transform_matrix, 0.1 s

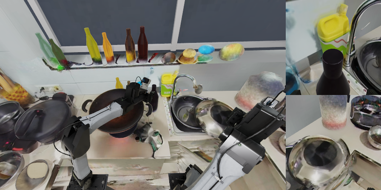R 144 -453 399, 57 -70 -43, -77 -64 1, 69. L 454 -82 265, 74 -59 -31, -63 -78 0, 72. Camera -104 -49 812, 69 1 -72, -1 -100 -3
right matrix: 0.278 -0.771 0.573 0.144 -0.329 -0.637 -0.697 -0.453 0.902 0.005 -0.431 0.399; gripper: 0.069
left matrix: 0.244 -0.625 0.741 0.454 -0.192 -0.781 -0.595 -0.082 0.951 0.002 -0.311 0.265; gripper: 0.072

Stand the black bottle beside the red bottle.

right matrix: 0.280 -0.769 0.575 0.144 -0.329 -0.639 -0.695 -0.453 0.902 0.006 -0.432 0.399; gripper: 0.070
left matrix: 0.254 -0.626 0.737 0.482 -0.198 -0.780 -0.594 -0.102 0.947 0.005 -0.322 0.253; gripper: 0.073
